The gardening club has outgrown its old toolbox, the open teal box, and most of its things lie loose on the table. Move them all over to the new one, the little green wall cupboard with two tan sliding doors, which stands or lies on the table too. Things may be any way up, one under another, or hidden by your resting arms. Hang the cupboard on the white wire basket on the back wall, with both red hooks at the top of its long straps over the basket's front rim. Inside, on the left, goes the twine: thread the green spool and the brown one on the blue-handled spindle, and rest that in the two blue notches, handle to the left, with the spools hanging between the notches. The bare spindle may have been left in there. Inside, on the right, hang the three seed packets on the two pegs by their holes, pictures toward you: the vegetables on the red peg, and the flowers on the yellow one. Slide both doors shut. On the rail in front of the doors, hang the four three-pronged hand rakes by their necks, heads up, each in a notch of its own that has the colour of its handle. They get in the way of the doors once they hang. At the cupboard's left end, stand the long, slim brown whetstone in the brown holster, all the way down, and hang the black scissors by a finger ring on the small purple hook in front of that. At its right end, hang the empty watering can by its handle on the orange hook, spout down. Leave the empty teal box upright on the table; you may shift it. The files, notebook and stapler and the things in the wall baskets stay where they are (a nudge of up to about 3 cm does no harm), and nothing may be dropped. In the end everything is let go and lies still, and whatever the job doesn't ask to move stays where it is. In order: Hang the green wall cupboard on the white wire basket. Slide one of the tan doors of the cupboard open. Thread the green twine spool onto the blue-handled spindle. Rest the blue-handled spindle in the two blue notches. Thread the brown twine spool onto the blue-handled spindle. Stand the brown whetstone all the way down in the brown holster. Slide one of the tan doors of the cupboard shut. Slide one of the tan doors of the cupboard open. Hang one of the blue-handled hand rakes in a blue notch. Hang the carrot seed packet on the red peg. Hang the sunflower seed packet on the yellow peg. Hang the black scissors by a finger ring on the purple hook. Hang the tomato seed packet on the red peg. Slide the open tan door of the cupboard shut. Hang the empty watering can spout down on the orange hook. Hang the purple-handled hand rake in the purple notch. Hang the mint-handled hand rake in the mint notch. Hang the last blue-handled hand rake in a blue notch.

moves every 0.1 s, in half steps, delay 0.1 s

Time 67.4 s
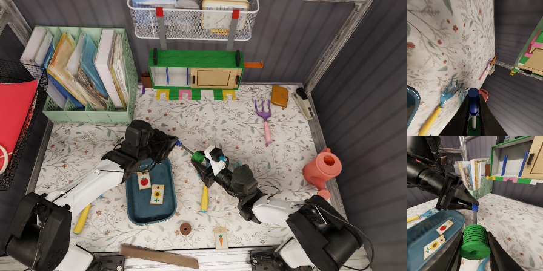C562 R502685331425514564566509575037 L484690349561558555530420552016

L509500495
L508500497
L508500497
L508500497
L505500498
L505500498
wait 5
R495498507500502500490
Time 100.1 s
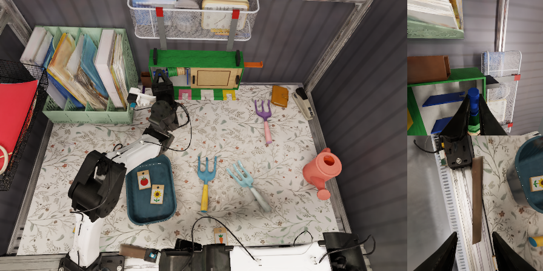C562 R487699252458590504517504599056 L469653395477482596504402482016

L505498515
L502498516503500497490
L500496520
L499498523500508500490
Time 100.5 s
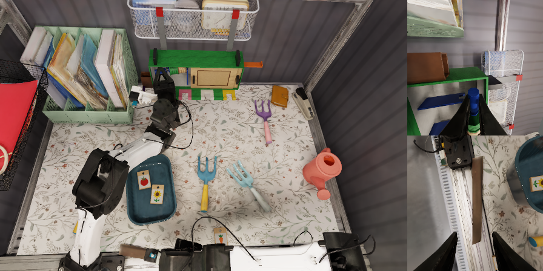C562 R487699252458590504517504599056 L470654397476481595503402481016

L496498524499514502490
L499498519497516501490
L505500519497520501490
L512500518497526501490
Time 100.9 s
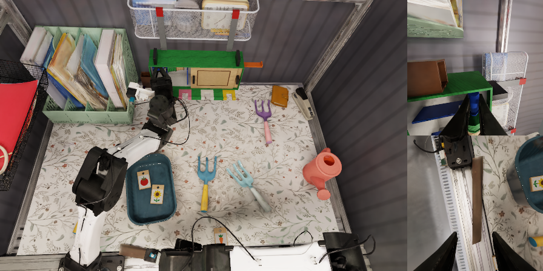C562 R487699252458590504517504599056 L468654400478480596504402481016

L515498517500528500490
L510498517500530500490
L508502518497530501490
L508502512497526501490
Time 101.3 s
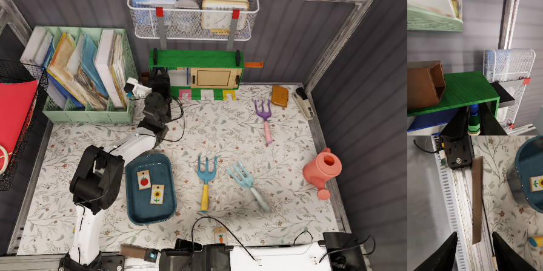C562 R487699252458590504517504599056 L467654404488480597502402480016

L513500505498520499490
L515500500498514499490
L512500496498510499490
L510500496498508499490
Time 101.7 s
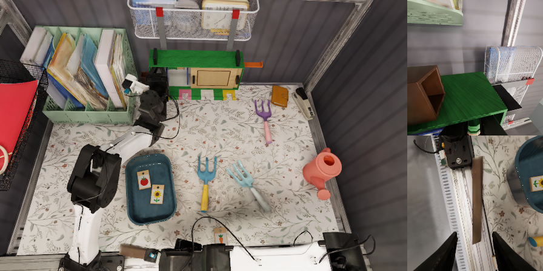C562 R487699252458590504517504599056 L467654405495480598501402480016

L508500497496506498490
L504500495
L502498496
L500494494
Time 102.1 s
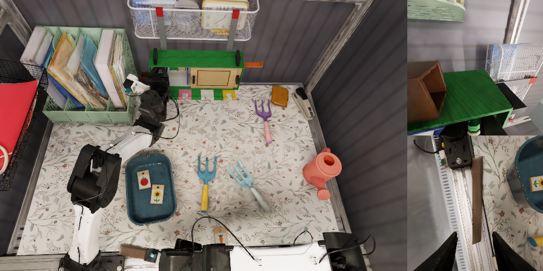C562 R487699252458590504517504599056 L469655405498482598500402482016

L498488495
L498484495
L498480495
L498480495
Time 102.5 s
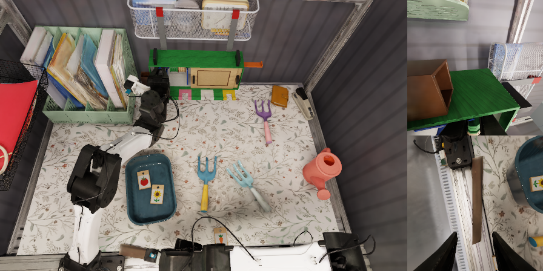C562 R487699252458590504517504599056 L469657405498483599500401483016

L497486497
L499494497
hold
L500504500
